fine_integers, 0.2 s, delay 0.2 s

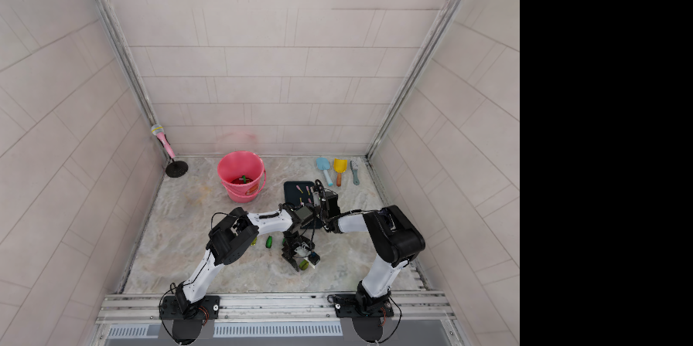R 408 -192 21, 74 16 -66, -21 98 1, 22. L 143 -112 27, -52 -39 -76, 58 -81 2, 72. Camera -127 66 892, 65 -1 -76, -1 -100 0
40804,-19196,2090,-2403,22773,1179,2170,14268,-11197,2669,26223,8305,-9557,7247

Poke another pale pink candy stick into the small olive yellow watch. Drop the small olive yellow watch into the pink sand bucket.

40798,-19190,2086,-2411,22773,1195,2210,14064,-11180,2465,26406,8692,-9642,7302
